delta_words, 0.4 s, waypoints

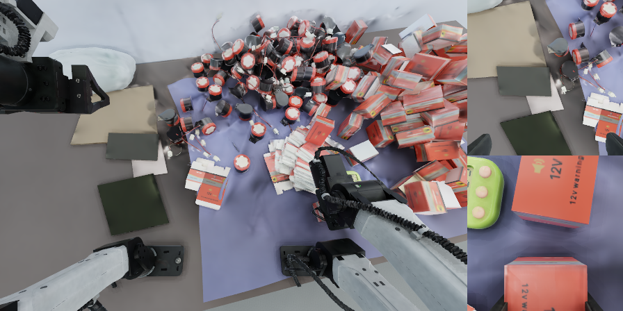R 293 526 73, 48 88 8, 18 -1 -98, 50. L -277 244 220, 0 87 50, 100 0 0, 94. Camera 561, 0 91 41, 100 0 0

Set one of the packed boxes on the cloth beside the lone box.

R right 2 up 4 away 2 tipright 1 close 6 L right 0
